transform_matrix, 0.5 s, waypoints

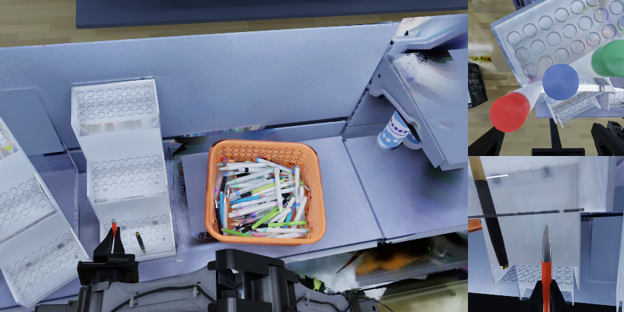R 229 106 132, 96 -14 -24, 16 99 6, 8. L 270 357 302, 43 -1 -90, -1 -100 1, 92. Camera -75 7 893, 49 -18 -85, -20 -97 9
right matrix: -0.224 0.160 0.961 0.229 0.095 0.985 -0.142 0.106 -0.970 0.060 -0.236 0.132; gripper: 0.008
left matrix: 0.902 -0.006 0.432 0.270 0.000 -1.000 -0.014 0.357 0.432 0.012 -0.902 0.302; gripper: 0.092

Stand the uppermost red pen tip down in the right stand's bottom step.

right matrix: -0.225 0.152 0.962 0.227 0.045 0.988 -0.145 0.111 -0.973 0.011 -0.230 0.098; gripper: 0.000
left matrix: 0.902 -0.007 0.432 0.270 0.000 -1.000 -0.014 0.357 0.433 0.013 -0.902 0.302
